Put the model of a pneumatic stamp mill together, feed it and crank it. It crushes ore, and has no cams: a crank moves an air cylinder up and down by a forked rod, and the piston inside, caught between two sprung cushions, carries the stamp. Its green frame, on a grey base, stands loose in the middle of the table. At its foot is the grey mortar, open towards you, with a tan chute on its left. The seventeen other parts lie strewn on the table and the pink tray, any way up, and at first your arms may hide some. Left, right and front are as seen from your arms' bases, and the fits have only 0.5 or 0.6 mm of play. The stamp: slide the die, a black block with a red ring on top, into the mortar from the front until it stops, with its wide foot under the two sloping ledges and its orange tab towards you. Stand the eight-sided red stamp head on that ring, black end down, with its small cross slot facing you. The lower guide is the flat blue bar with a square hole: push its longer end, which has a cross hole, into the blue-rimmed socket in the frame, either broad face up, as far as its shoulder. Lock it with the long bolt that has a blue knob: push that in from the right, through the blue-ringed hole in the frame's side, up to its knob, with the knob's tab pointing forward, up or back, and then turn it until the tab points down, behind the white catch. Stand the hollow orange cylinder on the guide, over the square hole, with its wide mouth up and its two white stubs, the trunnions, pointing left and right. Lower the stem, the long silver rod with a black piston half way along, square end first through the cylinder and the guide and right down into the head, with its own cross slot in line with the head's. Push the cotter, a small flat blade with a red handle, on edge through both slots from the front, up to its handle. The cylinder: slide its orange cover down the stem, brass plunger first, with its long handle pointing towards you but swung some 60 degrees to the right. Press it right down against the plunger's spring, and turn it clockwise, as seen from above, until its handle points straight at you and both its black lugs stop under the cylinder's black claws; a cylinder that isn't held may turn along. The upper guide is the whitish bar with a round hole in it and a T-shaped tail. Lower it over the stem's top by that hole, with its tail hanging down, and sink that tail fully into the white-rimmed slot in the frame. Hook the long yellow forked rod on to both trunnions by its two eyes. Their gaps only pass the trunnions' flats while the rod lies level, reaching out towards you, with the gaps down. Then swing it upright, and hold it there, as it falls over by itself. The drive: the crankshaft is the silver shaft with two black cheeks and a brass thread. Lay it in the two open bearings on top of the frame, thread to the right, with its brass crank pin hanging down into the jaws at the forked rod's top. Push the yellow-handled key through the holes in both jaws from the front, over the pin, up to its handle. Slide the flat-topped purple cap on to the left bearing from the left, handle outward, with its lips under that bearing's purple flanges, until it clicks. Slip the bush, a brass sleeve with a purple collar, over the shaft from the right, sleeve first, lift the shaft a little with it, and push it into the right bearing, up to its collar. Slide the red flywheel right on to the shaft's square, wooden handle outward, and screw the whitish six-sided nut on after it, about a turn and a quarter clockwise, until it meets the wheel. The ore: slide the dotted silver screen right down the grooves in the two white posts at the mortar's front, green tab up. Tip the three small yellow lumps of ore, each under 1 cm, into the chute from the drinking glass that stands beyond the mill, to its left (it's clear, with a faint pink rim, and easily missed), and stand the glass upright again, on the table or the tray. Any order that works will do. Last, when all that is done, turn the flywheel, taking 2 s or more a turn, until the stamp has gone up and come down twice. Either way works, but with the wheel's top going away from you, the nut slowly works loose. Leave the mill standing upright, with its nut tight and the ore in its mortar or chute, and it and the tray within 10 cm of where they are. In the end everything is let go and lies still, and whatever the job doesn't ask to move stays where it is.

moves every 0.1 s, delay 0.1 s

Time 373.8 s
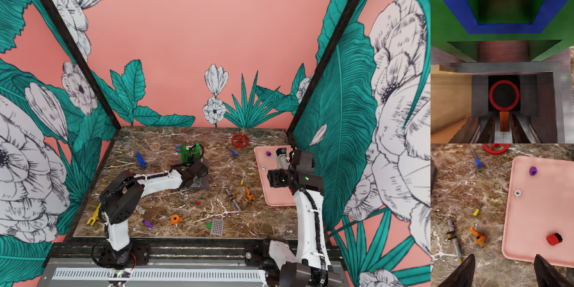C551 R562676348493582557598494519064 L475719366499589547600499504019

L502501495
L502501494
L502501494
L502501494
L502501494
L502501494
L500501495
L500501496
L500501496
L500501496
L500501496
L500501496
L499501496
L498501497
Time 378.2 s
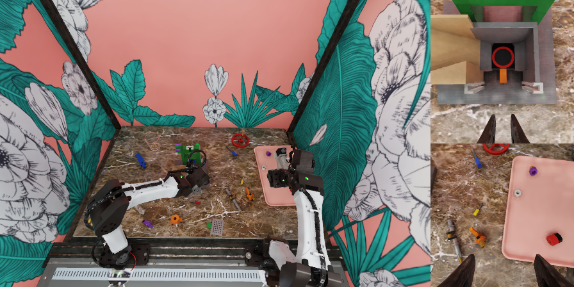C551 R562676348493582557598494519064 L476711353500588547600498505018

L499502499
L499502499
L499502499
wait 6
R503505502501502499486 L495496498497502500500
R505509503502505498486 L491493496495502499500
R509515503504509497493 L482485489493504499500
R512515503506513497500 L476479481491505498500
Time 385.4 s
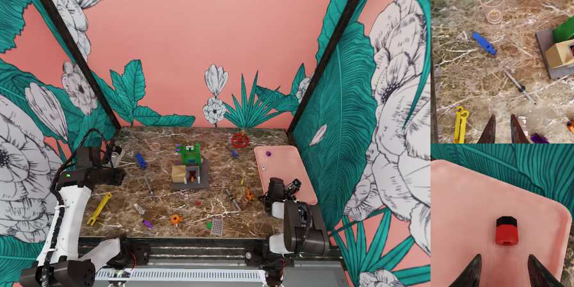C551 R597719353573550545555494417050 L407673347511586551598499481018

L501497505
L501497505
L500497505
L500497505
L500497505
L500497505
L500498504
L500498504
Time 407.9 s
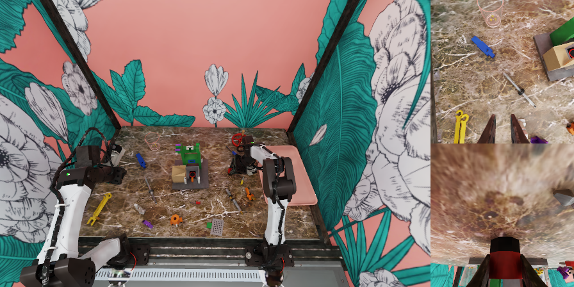C551 R525726383450586498505501400030 L407672348512584552598499479018

hold
R500501499499500499515
R500501499500500499515
R500500499500500499513
hold
hold
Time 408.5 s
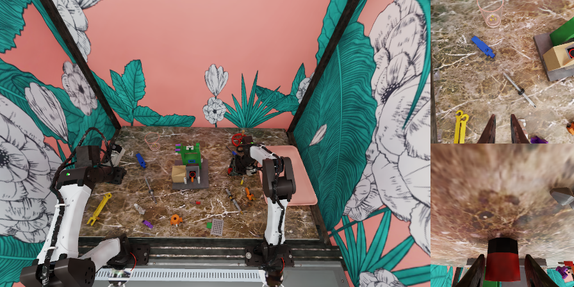C551 R524727383450586497506500400043 L407672348512584552598499479018

R502499501
R502499501
R502499501
R502499501
R502499501
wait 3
R503495501
R505491501
R508485501
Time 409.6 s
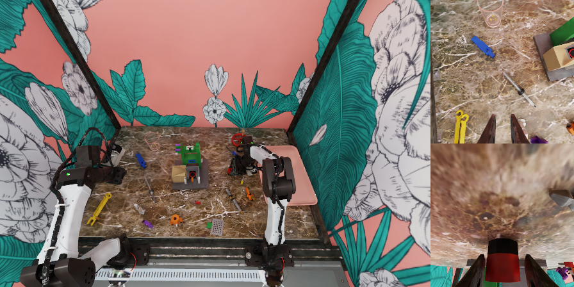C551 R524727382450587497506500400043 L407672348512584552598499479018

R511479501
R512473503
R514470504
R511472504503500501500
R508476503
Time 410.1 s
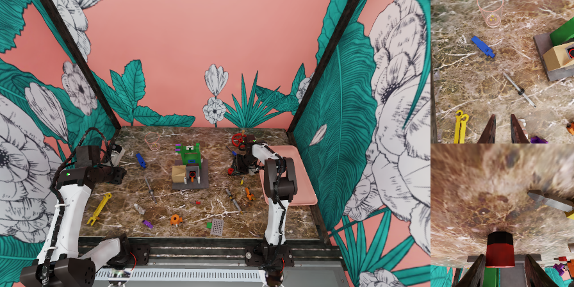C551 R527723382451587496506498400043 L407672348512584552598499479018

R505482503
R503485503
R503486504
R503487505503501501500
R502487505503501501500
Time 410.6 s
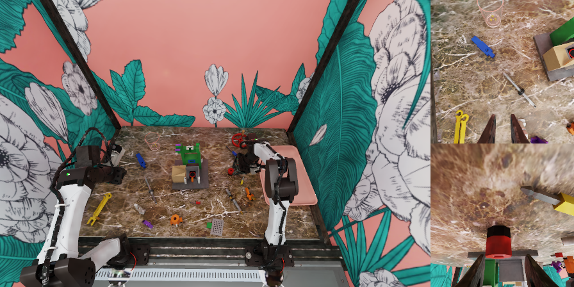C551 R528722381451587494506497400043 L407672348512584552598499479018

R502487506503501501500
R503487506504501501500
R503487506504501501500
R502487506504501501500
R502487506503501501500
R503487506503501501500
R503487506504501501500
R502487506504501501500
R503487505503501501500
R502490503505499499506
R502492501506497497506 L500500500500499501500
R502489499510493494500
R503487497514490492500
R500486496517486490500
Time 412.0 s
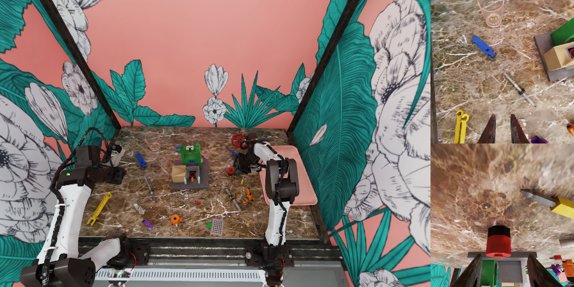C551 R529721381454589496509500400049 L407672348512585552598499480018

R498485497520484489500
R497487499521482489500
R498489500521482489500
R498490502521481489500
R497491503521481489500
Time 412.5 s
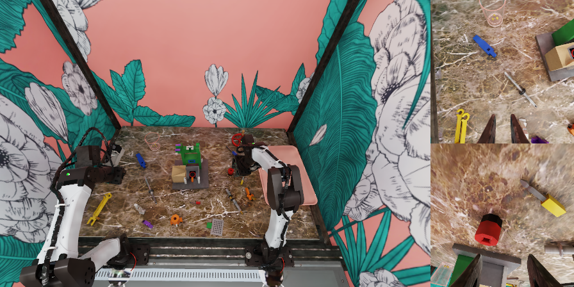C551 R527716377466594505529516406049 L407672348511585552598499481018

R496490504521480489500
R495489504521480488500
R496488505522480488500
R496487505522480488500
R497486505522481489500
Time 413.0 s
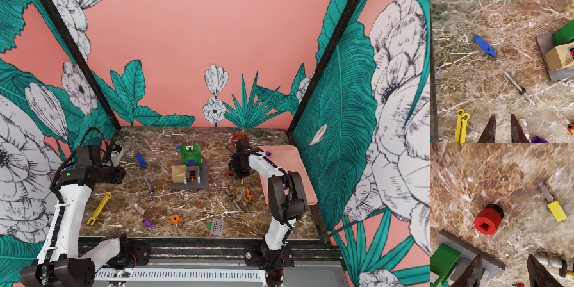C551 R524714374475596516554528421049 L407672348511585552598500481018

R496485506522481489500
R496484506522481488500
R495483507522481488500
R496483507522481488500
R497483506522482487500
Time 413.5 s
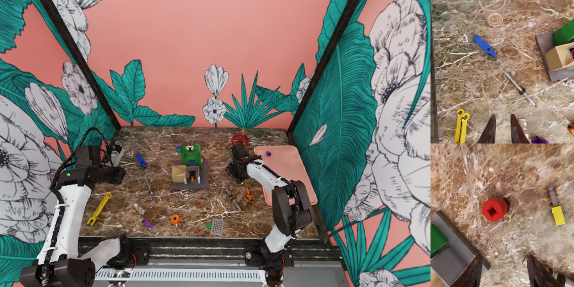C551 R522711370483594530575532442049 L407672348511585552598500481018

R497483506523482487500
R496482506523482487500
R497482508523483486500
R498482509523483486500
R498485510522484485500
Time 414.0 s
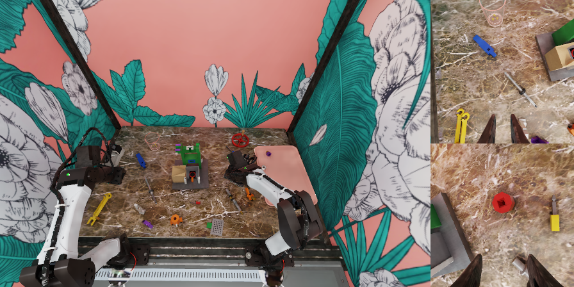C551 R520709366488590542590528465049 L407672348511585552598500481018

R499487510522485484500
R500490512522486483500
R501492513522487482500
R502492515521489483500
R502491516520490484500
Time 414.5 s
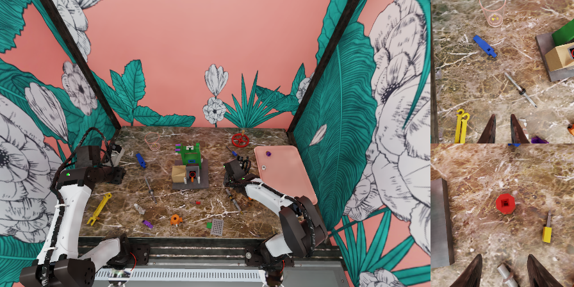C551 R520711364497583556599510491049 L407672348511585552598500481018

R501491519518493487500
R501492520517494490500
R499494522514497494500
R498497521511498497500
R497499520508500499500
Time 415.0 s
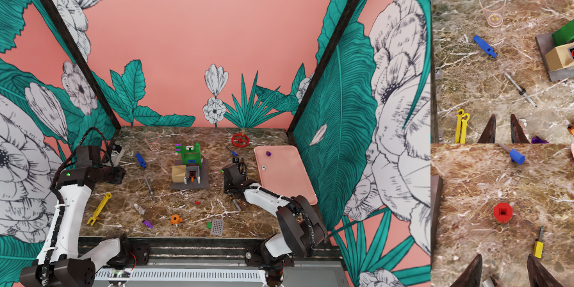C551 R521713366503575566600495502049 L407672348511585552598500481018

R498498519507501501500
R499498518507501501500
R499497518507501502500
R500497518506502502500
R500496516506502502500
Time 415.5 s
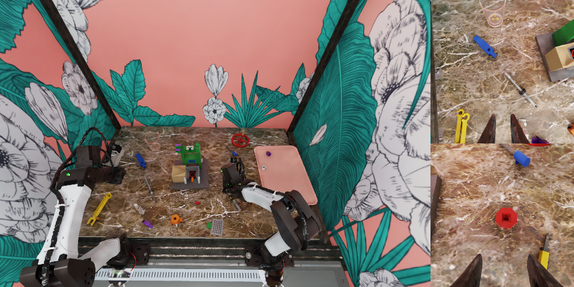C551 R520716368503574567600493504049 L407672348511585552598500481018

R499495514506502502500
R498492513506501503500
R498491513506501503500
R499492512506502502500
R498492512506502502500
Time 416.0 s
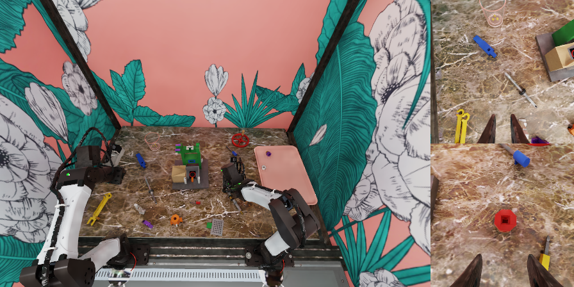C551 R520717369503574567600493504049 L407672348511585552598500481018

R499492512506502502500
R499492512506502502500
R499492511506502502500
R499492511505502502500
R499492511505502502500
R499492511505502502500
R499492511505502502500
R499492511505502502500
R499492511505502502500
R499493510505501502500
R499493508504501502500
R499494506503501501500
R499496504
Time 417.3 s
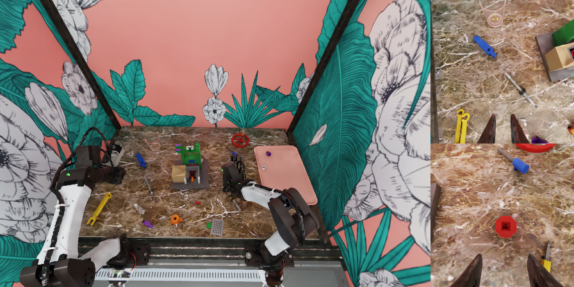C551 R520716371503572570600494502049 L407672348511585552598500481018

R500496504
R499496504
R499496504
R499496504
R499496504
R499496504
R499496504
R499496503
R499496503
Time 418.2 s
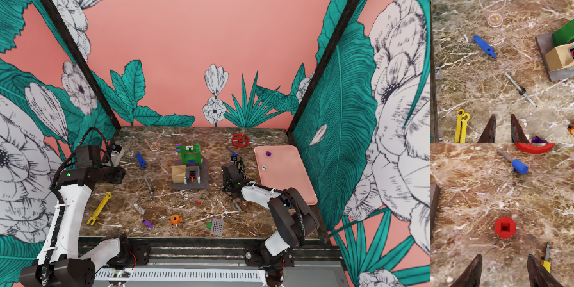C551 R520715371503571570600494502049 L407672348511585552598500481018

R499497502
R499497502
R499498502
R499498501
R500500504
R501503507500502500500
R501506511
R500507513500503500500
R500507513
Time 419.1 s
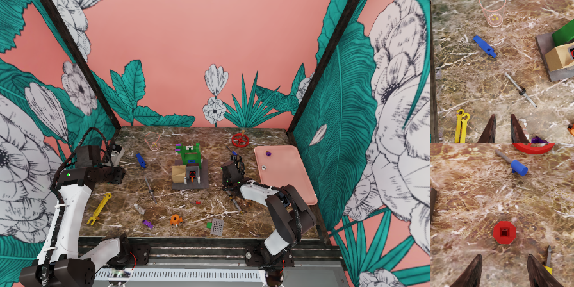C551 R520717374505571570600493501049 L407672348511585552598500481018

R500506512
R500504510
R500503509
R499502509
R498503509
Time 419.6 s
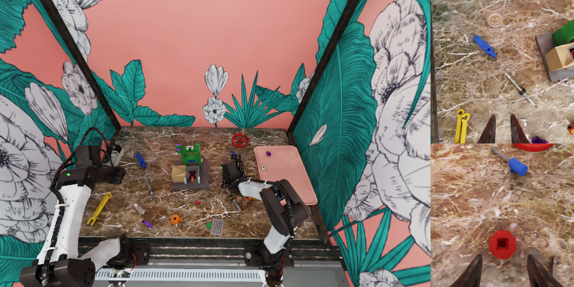C551 R521720377506572570600493498049 L407672348511585552598500481018

R498503507
R497503506
R498502505
R498501505
R497500503
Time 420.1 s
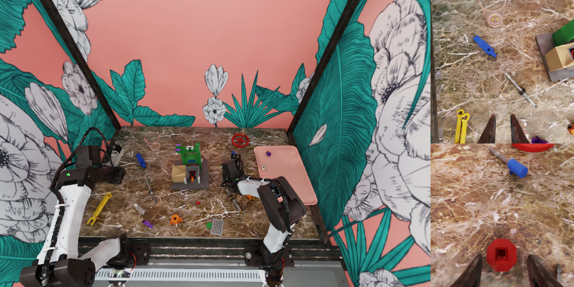C551 R521722379507571570600493497049 L407672348511585552598500481018

R496499502
R496499501
R496500501
R497500500
R497500500
R497500500
R497500500
R497500500
R497500500
R497500500
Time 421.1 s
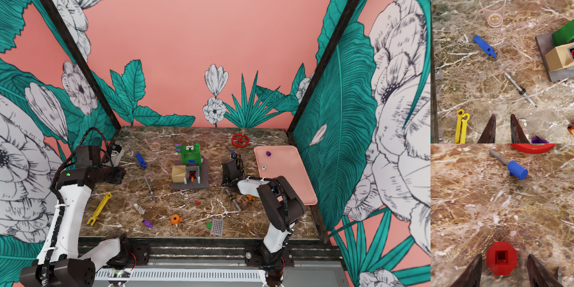C551 R521722380507571570600493498049 L407672348511585552598500481018

R498500500
hold
R499500501500501500460
R499500500500501500460
R500500500500501500470
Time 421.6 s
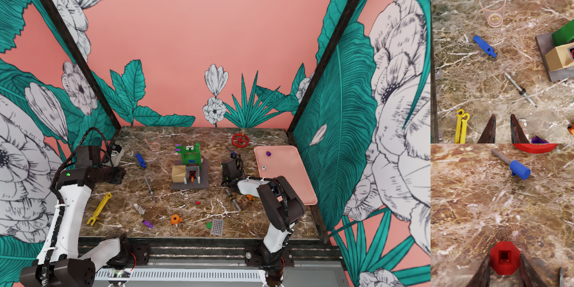C551 R520722380506571570600493499030 L407672348511585552598500481018

R500500499500501500471
R500500499500501500471
R500500499500501500471
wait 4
R501494500
R502487500
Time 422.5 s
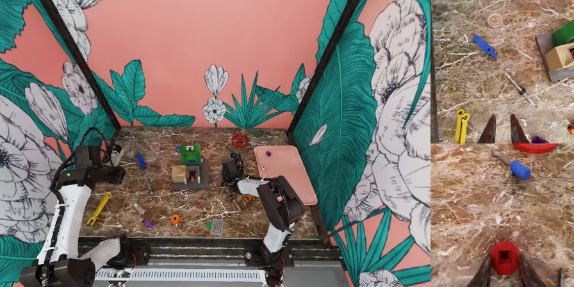C551 R520722380506571570600494498030 L407672348511585552598500481018

R502479500
R502472500
R501470500
R501472501
R501481500
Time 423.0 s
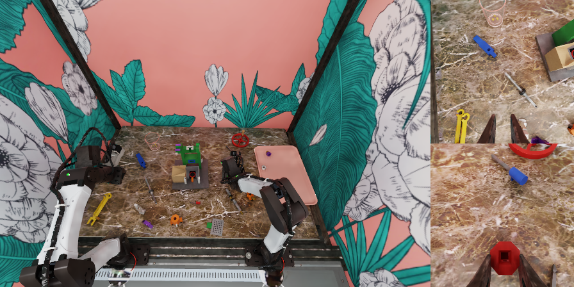C551 R520717380506572569600493498030 L407672348511585552598500481018

R502488499
R502489499
R501488500
R501487501
R501487502503500501490
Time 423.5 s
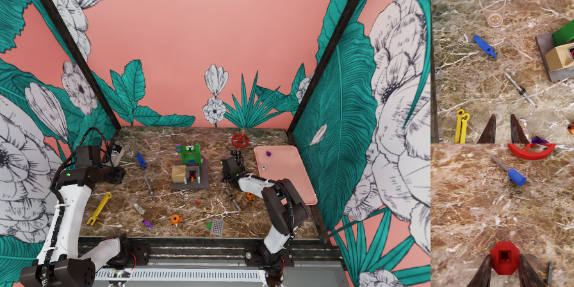C551 R521717380507573568600493498030 L407672348511585552598500481018

R501487502503500501490
R500487502503500501490
R499487501503500501490
R499487502503500501490
R500487502503500501490
R500487502503500501490
R500487502503500501490
R498482496504502501490
R496477490504504500490
R493467480504505500490
R488461473504505501490
R489460472504506501490
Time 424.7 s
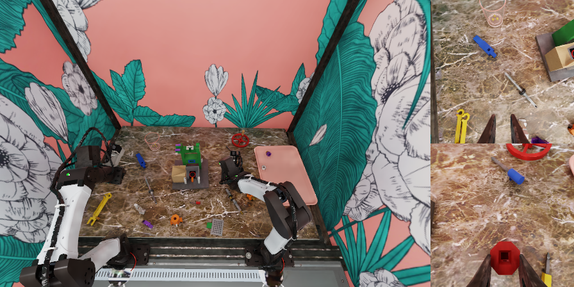C551 R519713376508572569600492496030 L407672348511585552598500481018

R483468474503505501490
R478478474501504500490
R472485474500502499490
R470491474499501498490
R470497477499500497490
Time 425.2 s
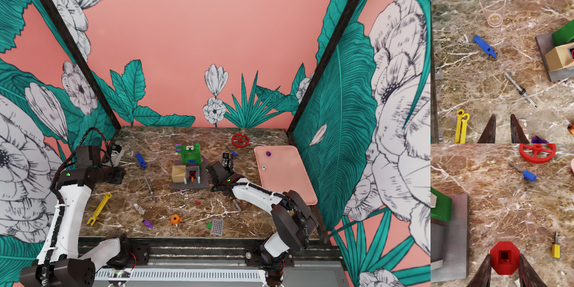C551 R507703366506571570600496496030 L407672348511585552598500481018

R470504478498500496490
R482506484499500496490
R481503483500500497490
R479498481501499498490
R472496479502498498490
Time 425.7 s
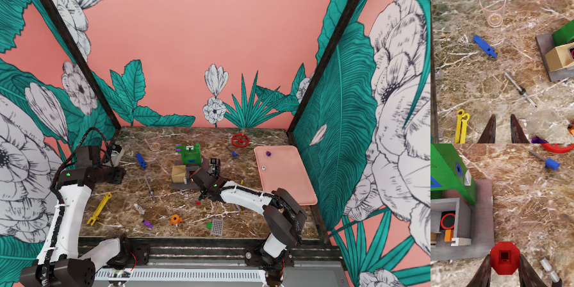C551 R494704359504573569600495500030 L407672348511585552598500481018

R467496478502497498490
R468497480502498497490
R476497484502499496490
R475494493502500496490
R473491502502500495490
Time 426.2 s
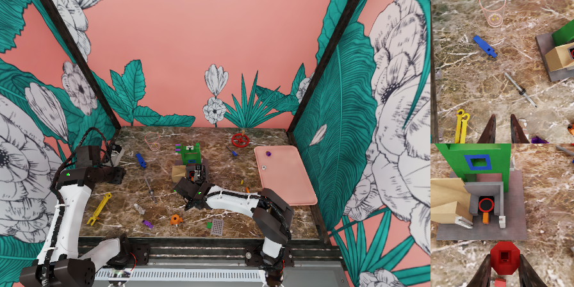C551 R478704350498572569600496507030 L407672348511585552598500481018

R478490515501500494490
R486493521500499493490
R495495522500499494490
R497496522500499497490
R497496522500498499490
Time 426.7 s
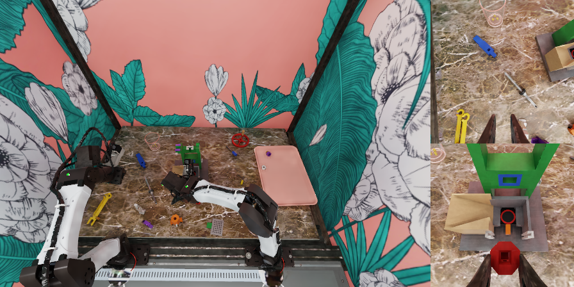C551 R467700356498572570600496508030 L407672348511585552598500481018

R495494522501498501490
R494494522501497501490
R495495523501497501490
R496497523
R497498522
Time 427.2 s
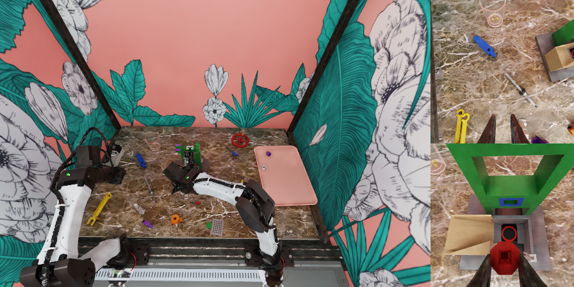C551 R466699364497571570600497507030 L407672348511585552598500481018

R496498522
R496498522
R500507514500498498490
R504516506499498497490
R507522499498498496490
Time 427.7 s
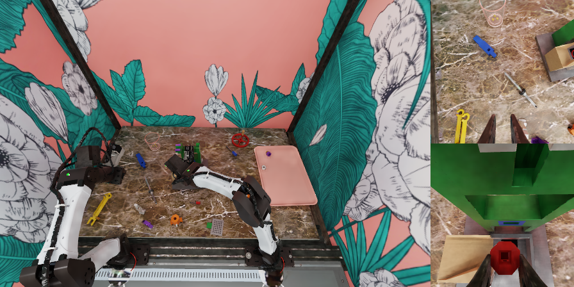C551 R466699373497571570600497508030 L407672348511585552598500481018

R507524496498498495490
R507525496498499495490
R505522497499499497490
R505519498
R505515498
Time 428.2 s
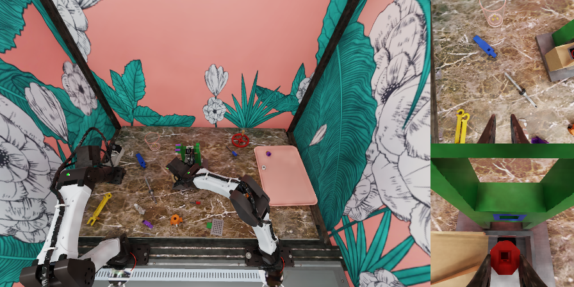C551 R467706372498572569599494508030 L407672348511585552598500481018

R503507499
R502502499501500498490
R502499499
R501496500502500499490
R502496501
R503496501
R503496501
R503496501
R503496501
R503496501
R503496501
R502497501
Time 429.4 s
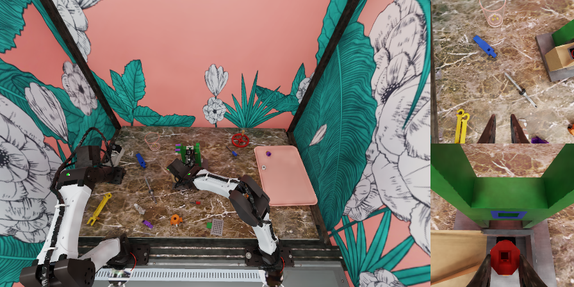C551 R467707372498572570600494508030 L407672348511585552598500481018

R502497500
R501498500
R501498499
R501498499
R501498499
R501498499
R501498499
R501498499
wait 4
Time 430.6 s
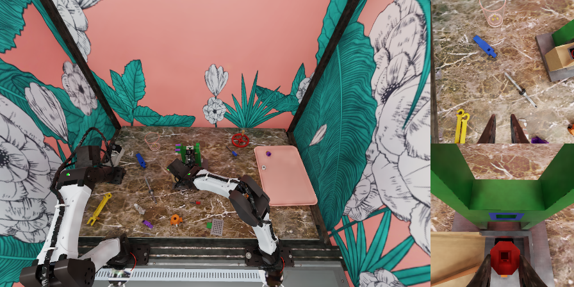C551 R468707373499571571599493508030 L407672348511585552598500481018

R500497500
R500497500
R500497500
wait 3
R500500500
R500502500
R500504500
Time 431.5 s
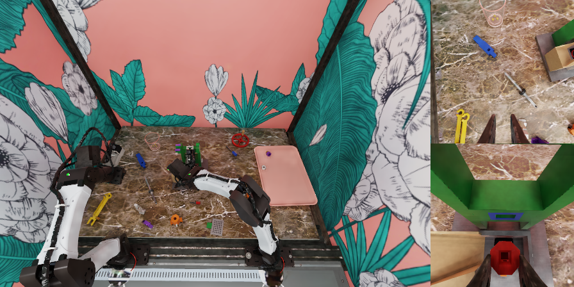C551 R468706372499571571599493508030 L407672348511585552598500481018

R500505500
R500506501
R500506501500501500490
R500507501
R499508501
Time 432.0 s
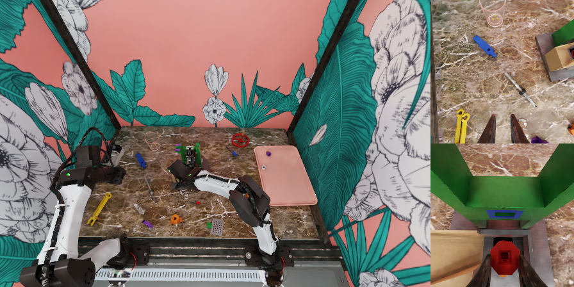C551 R468707372499571571599493508030 L407672348511585552598500481018

R499510501
R500512501
R500514500
R500516500
R499516500
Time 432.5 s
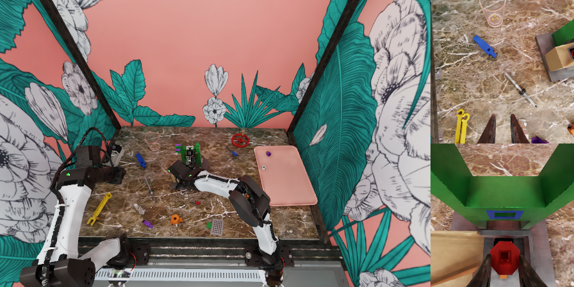C551 R468708372499570571600494508030 L407672348511585552598500481018

R499516501
R499518501
R500519500
R500521500
R500521500
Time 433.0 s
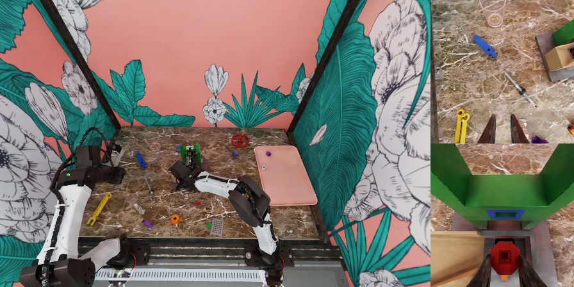C551 R468708373498569572600495508029 L407672348511585552598500481018

R500520500
R500519500498500497490
R500519500498500497490
R500519500498500497490
R501519500498500497490
